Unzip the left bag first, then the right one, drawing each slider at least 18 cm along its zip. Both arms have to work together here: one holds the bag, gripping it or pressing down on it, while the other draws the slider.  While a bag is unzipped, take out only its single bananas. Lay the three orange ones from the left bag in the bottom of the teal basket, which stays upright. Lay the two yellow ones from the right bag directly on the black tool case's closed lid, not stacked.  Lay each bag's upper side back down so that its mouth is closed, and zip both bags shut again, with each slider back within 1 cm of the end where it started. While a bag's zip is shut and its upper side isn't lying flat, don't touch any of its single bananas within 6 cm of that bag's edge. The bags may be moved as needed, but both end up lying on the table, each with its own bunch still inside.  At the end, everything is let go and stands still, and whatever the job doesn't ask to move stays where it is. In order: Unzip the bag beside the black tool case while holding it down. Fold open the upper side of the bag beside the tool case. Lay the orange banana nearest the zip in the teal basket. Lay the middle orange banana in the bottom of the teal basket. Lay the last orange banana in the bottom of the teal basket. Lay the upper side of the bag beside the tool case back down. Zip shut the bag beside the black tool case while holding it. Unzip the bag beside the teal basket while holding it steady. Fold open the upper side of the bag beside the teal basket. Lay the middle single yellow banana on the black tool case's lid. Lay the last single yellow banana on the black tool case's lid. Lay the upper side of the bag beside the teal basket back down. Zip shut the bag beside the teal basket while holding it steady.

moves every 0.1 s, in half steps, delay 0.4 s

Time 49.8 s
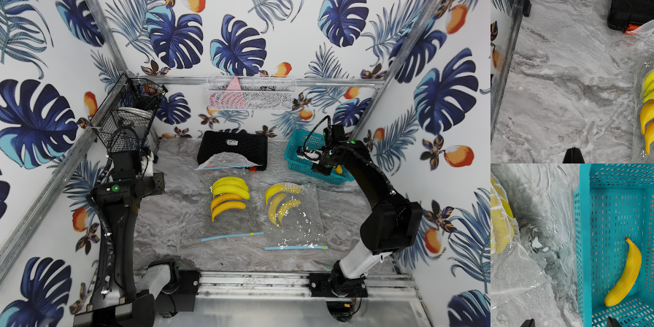C551 R575669385495589545538460583048 L425650350493577563599500512000

R429494452503488503500
R429496456503488503500
R430496458504490505500
R431500460504490505500
R431500460504490505500
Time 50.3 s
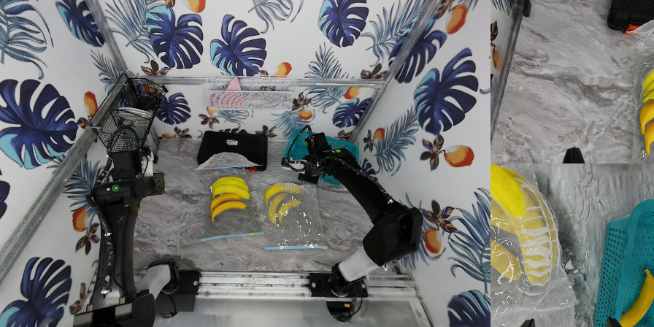C551 R559671375490590542525461589048 L425650350493577563599500512000

R429502465504490505500
R428504468503490503500
R428512470502490504500
R427522472499490503500
R428530474496490502500
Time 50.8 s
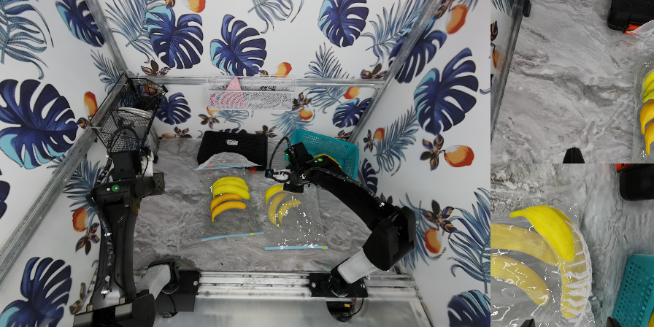C551 R543675367486591540514462591048 L425650350493577563599500512000

R427532477498490501500
R426532479498490501500
R425528482499490503500
R424526485499488503500
R422520490500488504500
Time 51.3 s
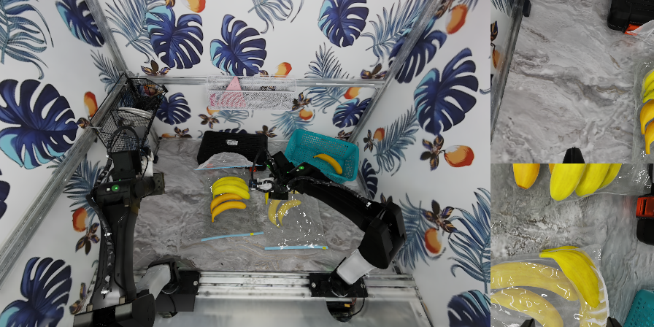C551 R527680361482591538504462593048 L425650350493577563599500512000

R417516494501486506500
R416518497501486506500
R416522497499484507500
R416526497498480505500
R441512499499486507500
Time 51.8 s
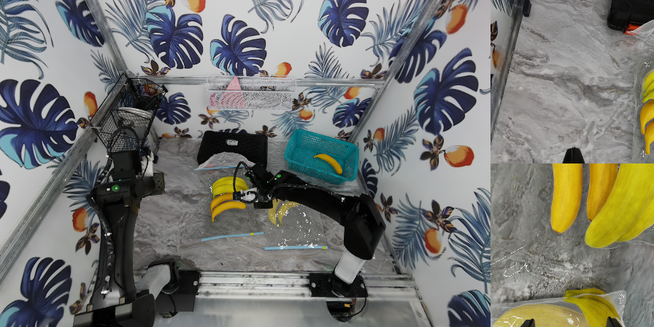C551 R512690356481593532492466594048 L425650350493577563599500512000

R445510499497484508500
R450506500496482506500
R444508502496480506500
R455506497496484506500
R465506495493482505500
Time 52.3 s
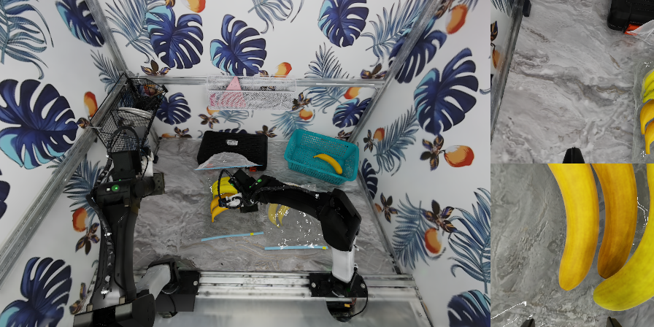C551 R499698355479593529483467593048 L425650350493577563599500512000

R471502499493482505500
R471502504493482505500
R477504501493484503500
R481502502493486503500
R483502501493486503500
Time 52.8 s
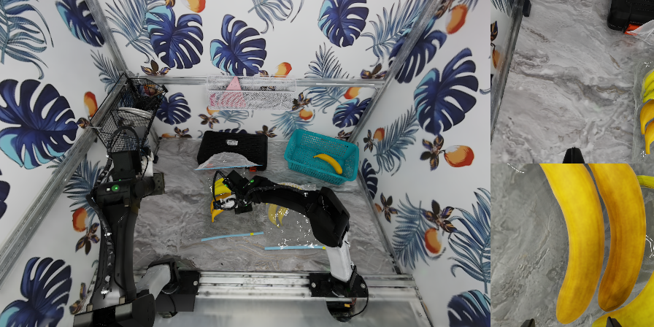C551 R493702356477594526476469592048 L425650350493577563599500512000

R485502500493488503500
R487502499492488501500
R493498499494490502500
R497494497494492502500
R500490496494496502500
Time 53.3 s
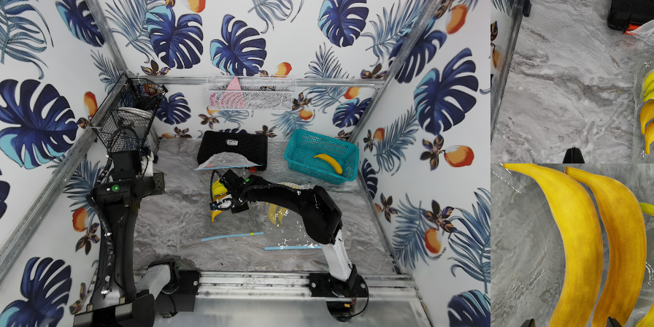C551 R488705357474594523469470590048 L425650350493577563599500512000

R501490497494496502500
R501490497494498502500
R501490497494498502500
R502490499
R502494499
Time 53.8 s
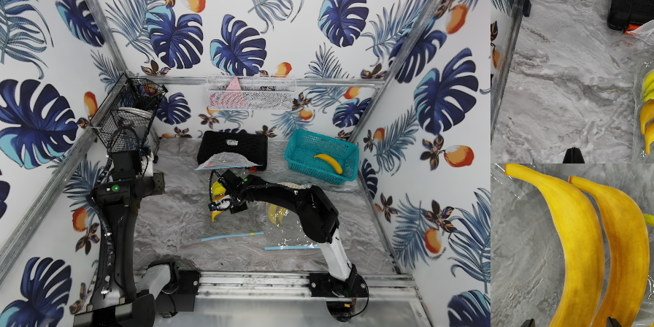C551 R487706357474594521466470589048 L425650350493577563599500512000

R502496499
hold
hold
R501496502
R501496502
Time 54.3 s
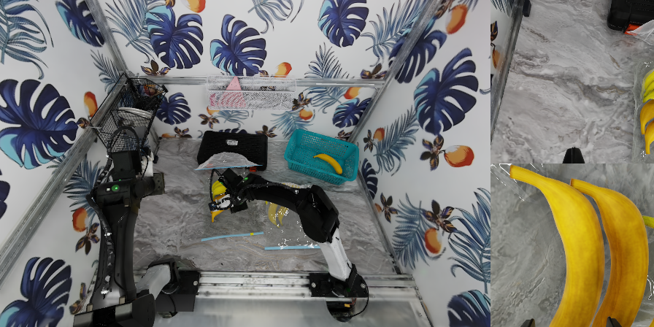C551 R487705357473594519465472590048 L425650350493577563599500512000

R499496503
R499496503
R501496502
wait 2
R499508509510508504500
R499520518522516506500
R498532525529520507500
R494526531532522508500
R482504529527518512500
R476496525520512511500
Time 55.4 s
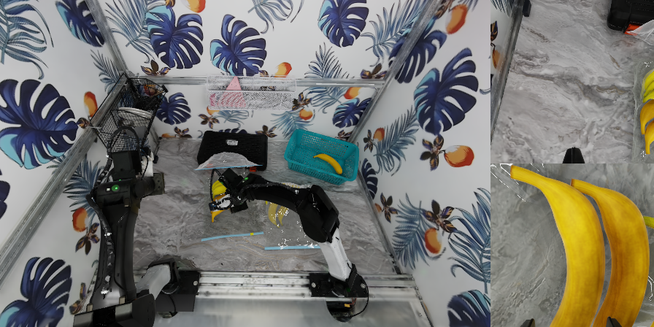C551 R487707357472594519466472590048 L425650350493577563599500512000

R477500518515508509500
R484510513509506505500
R487518510505506502500
R488526507504504500500
R490528507
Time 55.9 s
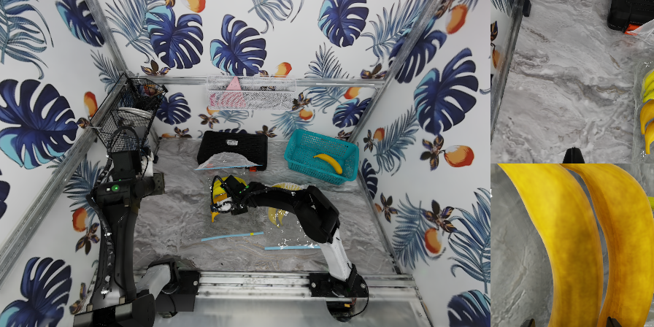C551 R487712361473591532474461588048 L425650350493577563599500512000

R490526507
R488524507
R490520507504504500495
R490520507504504500495
R492514506503504501495
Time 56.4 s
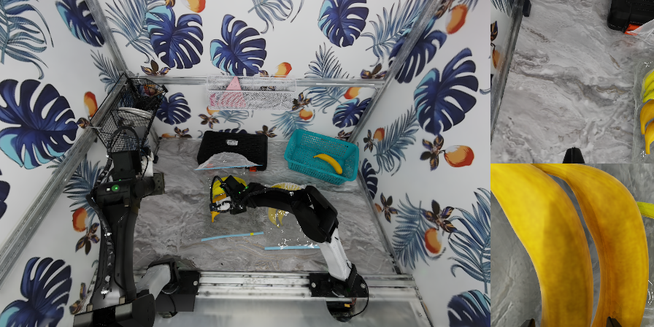C551 R486713363471590534475459588048 L425650350493577563599500512000

R493514505
R493512503
R493514503
R494512502
R494506502
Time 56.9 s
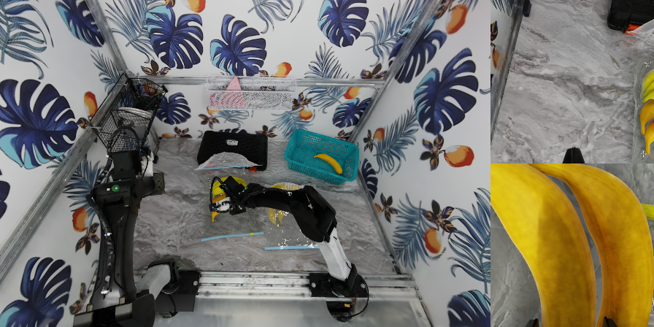C551 R486715363471590534475459588043 L425650350493577563599500512000

R496504500502502499484
R497506499502500499484
R500504496499500498490
R500502496499500498495
R500502496499500498495
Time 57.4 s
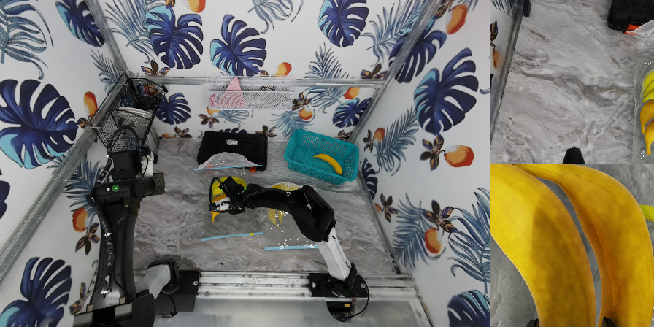C551 R485716364471589536477458587039 L425650350493577563599500512000

R500502496
R503502497499498498506
R503502497
R501502497
R501502497
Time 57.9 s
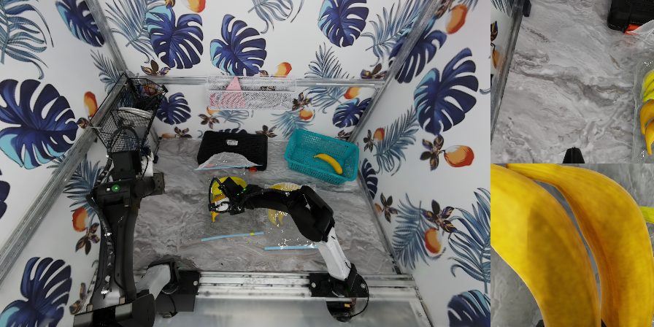C551 R485716364472589537477457587030 L425650350493577563599500512000

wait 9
R504478490
R506454482
R512430471506506504500
R517406464514512507500
R529390466519516514500
R536382478522520517500
R552390495520522517500
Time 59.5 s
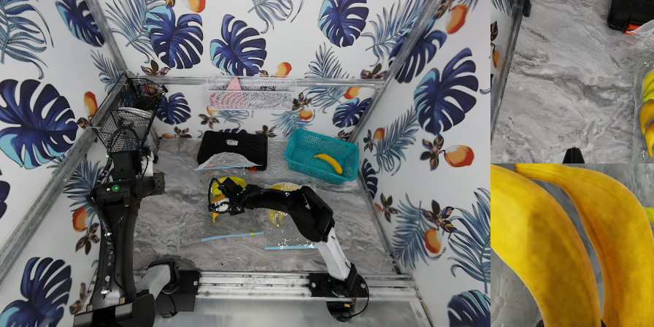C551 R485716363473590536475458587030 L425650350493577563599500512000

R560400503520522517500
R569410508518520516500
R574416514515520515500
R575418522515520515500
R582422530513520514500
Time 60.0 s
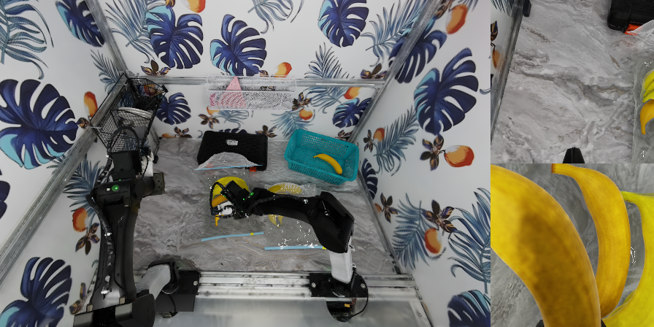C551 R491702355473586543479451585030 L425650350493577563599500512000

R587430530512518512500
R587436530511516511500
R587442530509512511500
R585446531508510509500
R583448532507508510500
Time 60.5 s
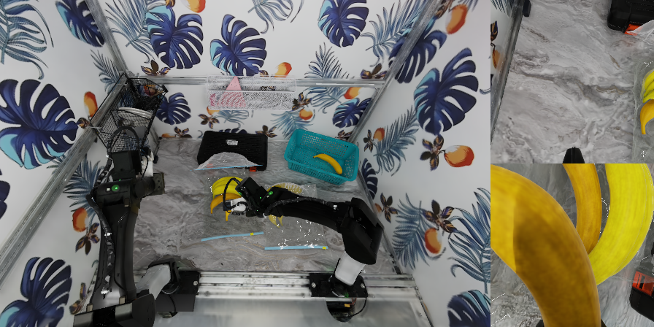C551 R504690355473582550488446583030 L425650350493577563599500512000

R579450532507506510500
R579454532507504510500
R579458532506502508500
R578460534506502508500
R574462536506502508500
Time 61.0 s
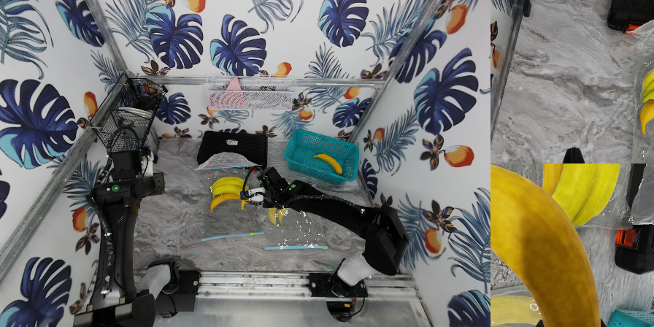C551 R521683362476580555496443582030 L425650350493577563599500512000

R572464537506502508500
R570462537506500508500
R569458540507500510500
R565452546509500511500
R563450551511500511500
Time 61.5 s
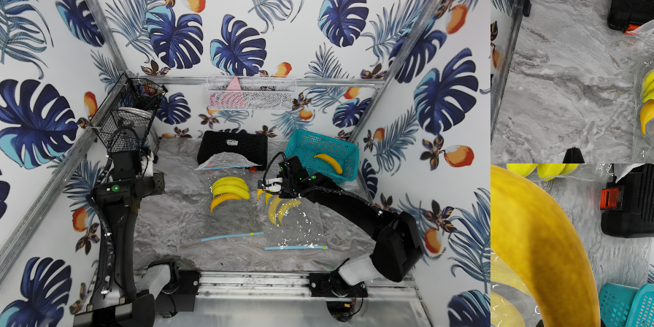C551 R537679369479580555501443582030 L425650350493577563599500512000

R560456555510498509500
R561468557508498508500
R561476557505500507500
R559480557505500507500
R560478559505500507500
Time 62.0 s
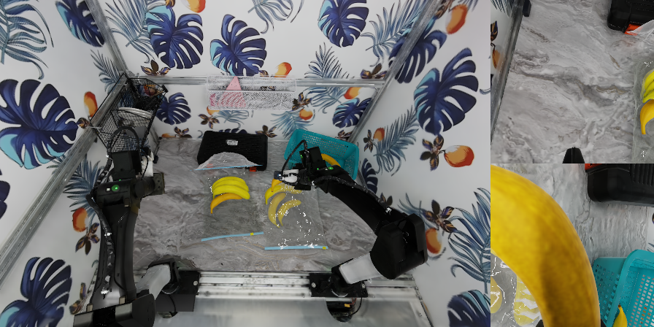C551 R553676377480581555505444583030 L425650350493577563599500512000

R559480562505500507500
R559482562505500507500
R556488561505500507500
R556492561504500505500
R557494563504502505500
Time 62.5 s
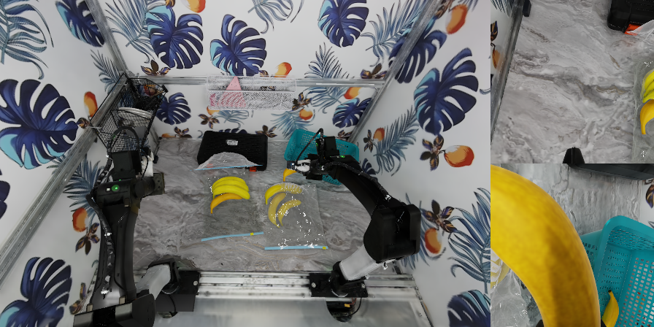C551 R567676388481581555508446584030 L425650350493577563599500512000

R556496565504502505500
R555502563502502506500
R553506564502502504500
R551512563502504504500
R550516561501504502500
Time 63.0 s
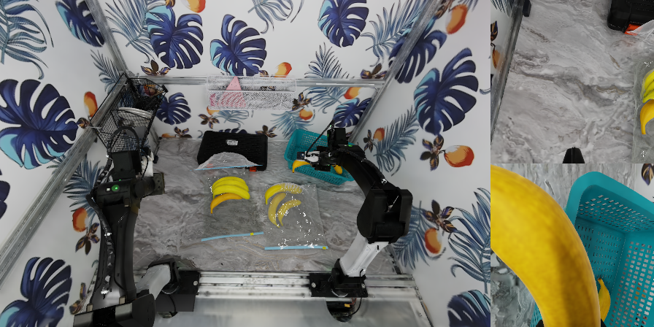C551 R579678401482583553510448585030 L425650350493577563599500512000

R547524558499504503500
R547528558499506503500
R543536555499506503500
R540542553497506503500
R536548548496506502500
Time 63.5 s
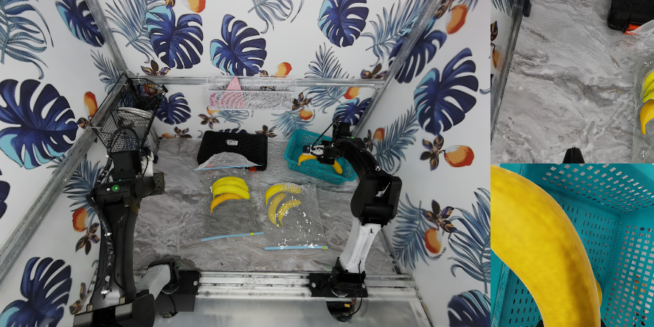C551 R589684414484584551512450586030 L425650350493577563599500512000

R534552544496508500500
R534562533495510498500
R535576526492512497500
R532578519492512497500
R528570521496512495500
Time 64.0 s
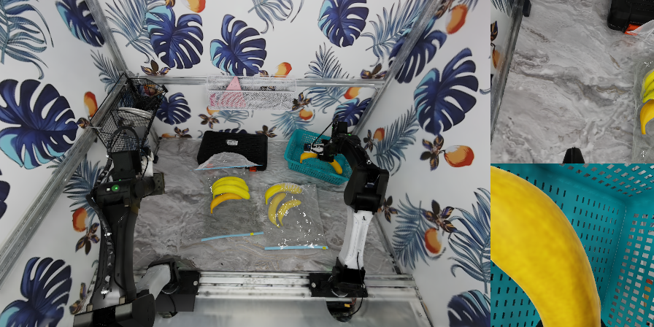C551 R594695425484586548514454588030 L425650350493577563599500512000

R525542518503510497500
R522520515506510498500
R517502514508508499500
R515500511506508499500
R514502507504508500500
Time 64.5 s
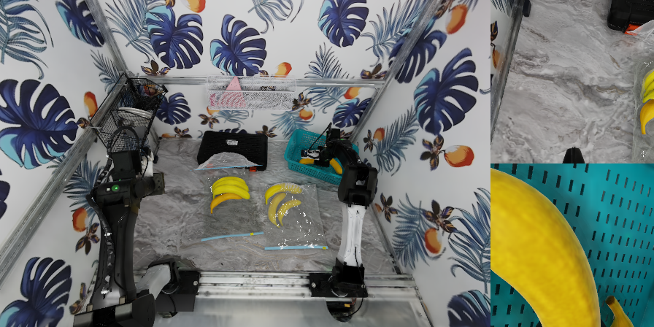C551 R596713427488591540515462591030 L425650350493577563599500512000

R513504505504508500500
R513506505503508501500
R512504503503506503500
R512502503503506503517
R513502505503506503517
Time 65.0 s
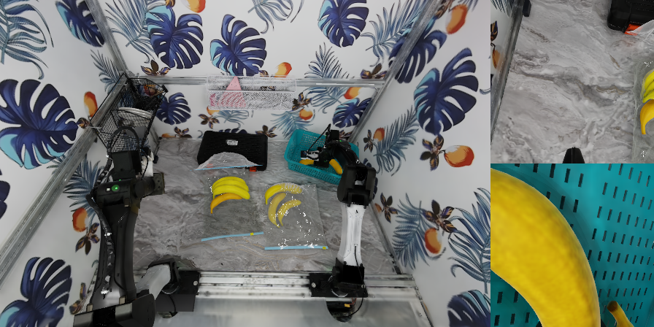C551 R597715429489590542516460590030 L425650350493577563599500512000

R512502503503506503511
R512504502501506502500
R511504500
R507504497
R503486488498502501505
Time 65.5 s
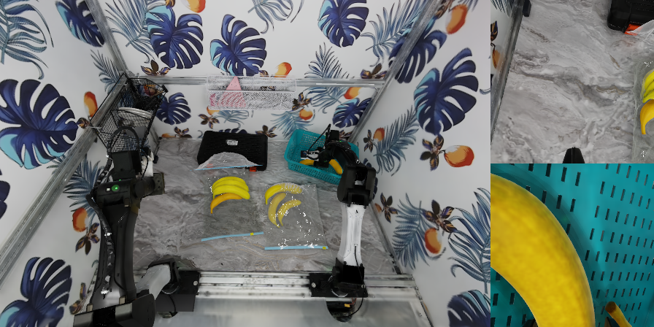C551 R598715429489590543516459590046 L425650350493577563599500512000

R500470480
R498432475497500499511
R496396471497500499509
R496348480504500498505
R498354494510500498500
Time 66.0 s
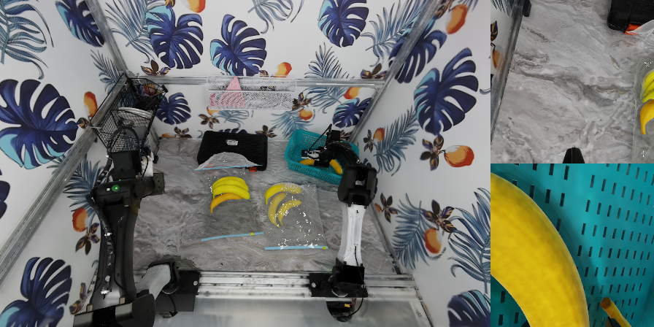C551 R599714430489589544518458589048 L425650350493577563599500512000

R499326503516500497500
R499366498512500497500
R498404494508500499500
R497440488
R497454488
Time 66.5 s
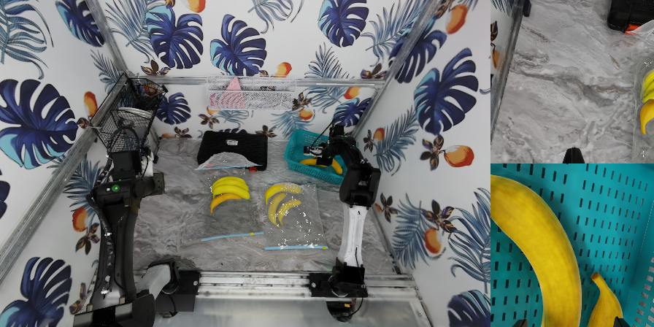C551 R599703427489590542519460590058 L425650350493577563599500512000

R497454493
R498452496507498497500
R499452498508498499500
R498458501508498499500
R499476503
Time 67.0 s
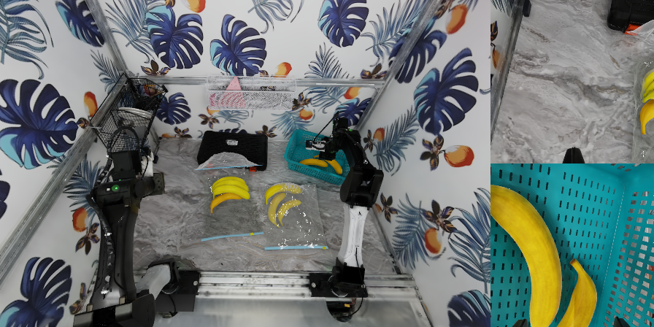C551 R599695427489589543519459589058 L425650350493577563599500512000

R499494503
R499504503
R499504503
R499504503
R499504503
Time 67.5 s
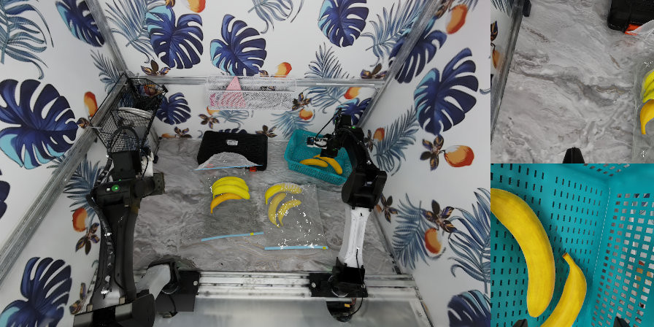C551 R598689426490588546519456588058 L425650350493577563599500512000

R499504503
R499504503
R499504503
R499504503
R499506503
R499506503
R500508500
R500508500
R500508500
R500508500
R498480494502494499500
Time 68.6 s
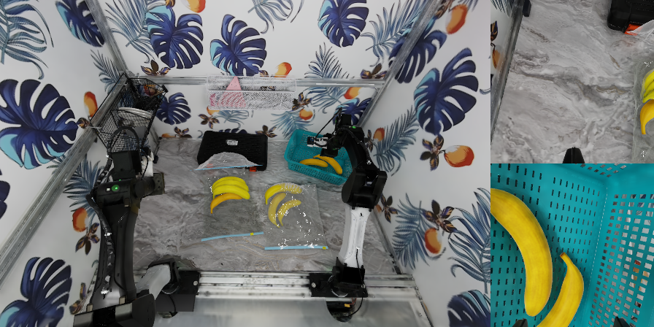C551 R598688427490588547518455587058 L425650350493577563599500512000

R493452490504488498500
R487430475506482498500
R479416461506480498500
R470420441506480498500
R463414429506480498500
R452420423507480497490
R448426429509480496490
R434446428507478497493
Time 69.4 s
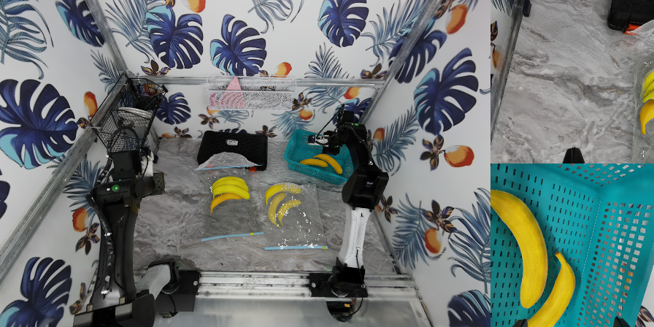C551 R597681425488587548511453588058 L425650350493577563599500512000

R430456432509478496500
R429464435509480496500
R429466437509484496500
R430470438509486496500
R430476438509486496500
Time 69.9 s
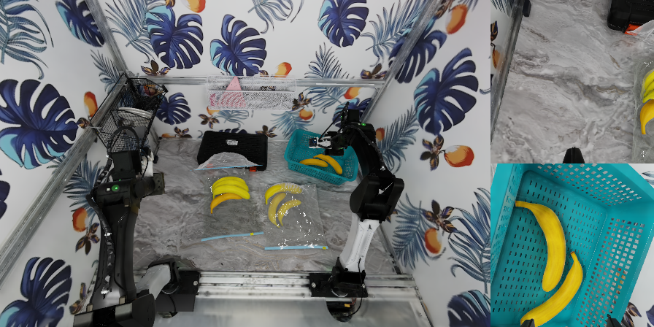C551 R590670411485586548501451587048 L425650350493577563599500512000

R435484439508488494500
R436488441508490494500
R435492445508492494500
R435494445508494494500
R434498448508496494500
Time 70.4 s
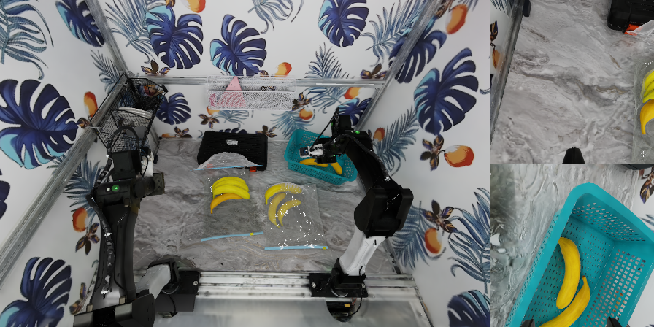C551 R576667398480586547489450586048 L425650350493577563599500512000

R437500449508498494500
R436502451507498495500
R437506453507498495500
R437508455507498495500
R437512455507500495500
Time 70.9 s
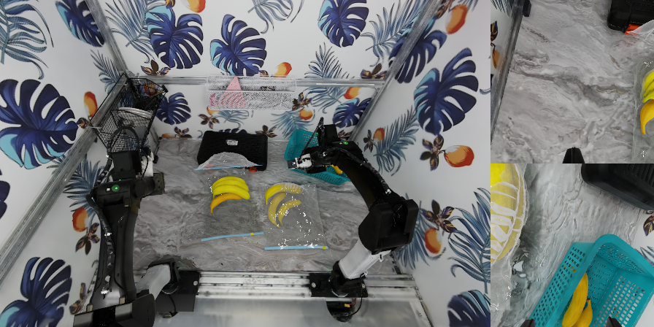C551 R562668387478586547479449583048 L425650350493577563599500512000

R437512459507500495500
R436512462507500495500
R437514464507500495500
R437516464507500495500
R435520465505502496500
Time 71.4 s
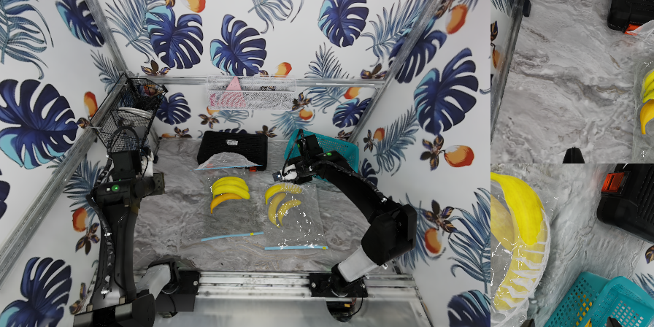C551 R547672377477586545470450581048 L425650350493577563599500512000

R437524468505502496500
R434532472502502495500
R434542474501500493500
R433544474501500493500
R432538477502500495500
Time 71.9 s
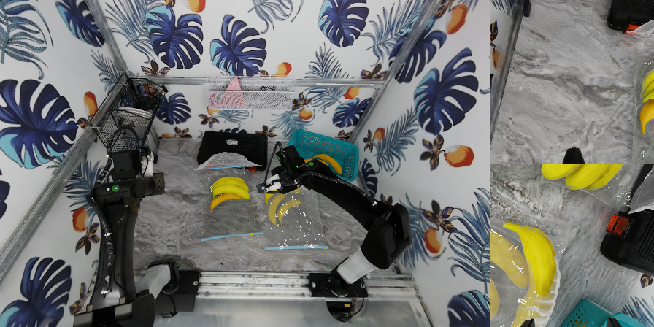C551 R531675369476586545463449578048 L425650350493577563599500512000

R429532482502500495500
R426528486503498497500
R422522490505498496500
R422522490505498496500
R421524492505496496500
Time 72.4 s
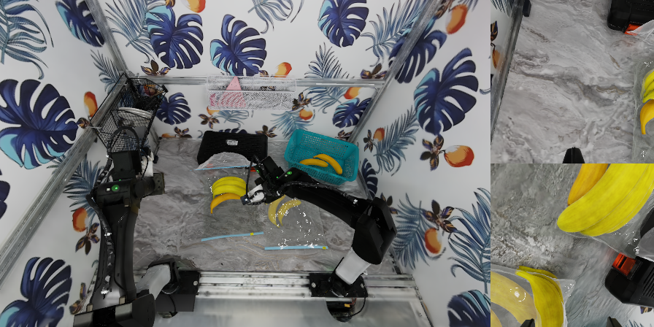C551 R517683362477588542456453576048 L425650350493577563599500512000

R424528491502496495500
R425530493501494493500
R425530493501494493500
R428534494499492492500
R432538494497492488500
